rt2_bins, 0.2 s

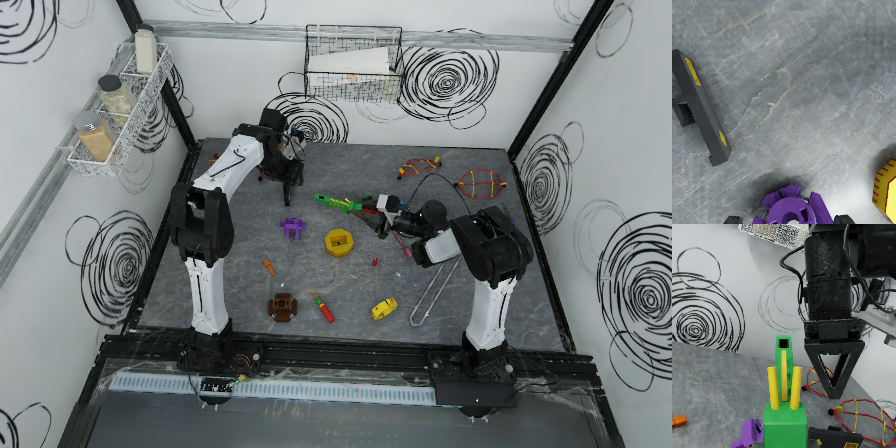R 329 -12 205, 17 98 13, 94 -20 29, 18. L 454 163 156, 30 -28 -91, -40 -91 15, 42. Camera -197 24 930, 55 1 -84, 4 -100 1

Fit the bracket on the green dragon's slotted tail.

0 131 132 134 140 155 127 255 139 138 127 137 130 155 133
